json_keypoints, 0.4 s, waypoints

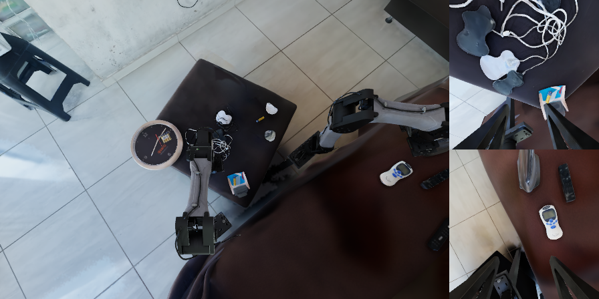R -204 -527 223, -19 -36 -91, -88 47 0, 81. L 205 112 89, -11 -14 -98, -50 -85 17, 59. Camera 61 166 963, 20 -16 -97, -63 -78 0
{"right": {"points": [-181.1, -483.5, 332.2, -159.1, -550.4, 222.7, -248.1, -503.4, 222.4]}, "left": {"points": [218.1, 128.3, 206.6, 185.2, 78.5, 95.4, 224.7, 145.0, 81.6]}}

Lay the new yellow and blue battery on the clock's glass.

{"right": {"points": [-181.0, -483.5, 332.1, -158.8, -550.6, 222.7, -248.4, -503.3, 222.4]}, "left": {"points": [155.8, 103.1, 184.7, 113.0, 47.1, 79.6, 157.1, 110.4, 58.5]}}
